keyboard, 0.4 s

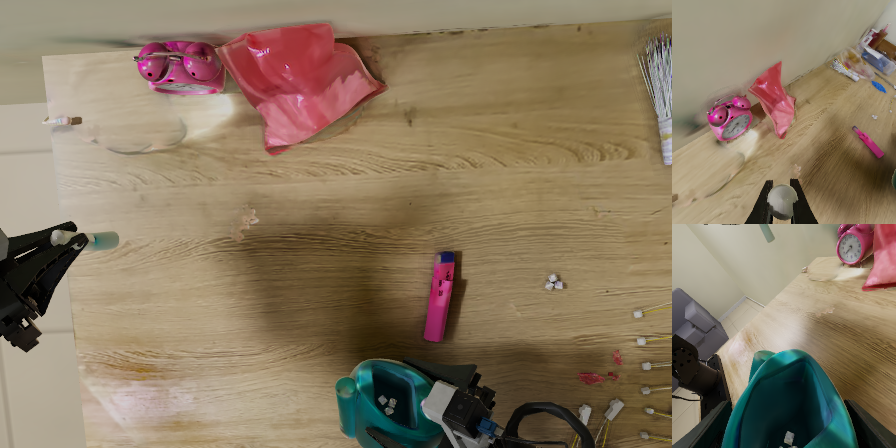R 28 674 -276, -87 33 37, 49 47 73, 81. L -268 579 -94, 70 47 55, 70 -26 -67, 13. Camera 809, -5 99 -13, 100 5 0

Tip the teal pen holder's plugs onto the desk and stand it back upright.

R> d40 f1 w13 k14 e9 j1 x7 L> x13
